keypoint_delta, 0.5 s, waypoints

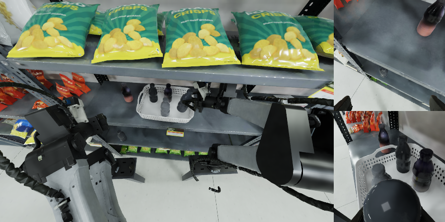R 109 401 371, -86 29 42, 47 12 88, 55. L -299 396 230, -25 63 73, 93 -6 37, 86. Camera 561, 2 81 59, 100 -2 0

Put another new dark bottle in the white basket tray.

R456511539589556613575539522 L499500500506499501498501499
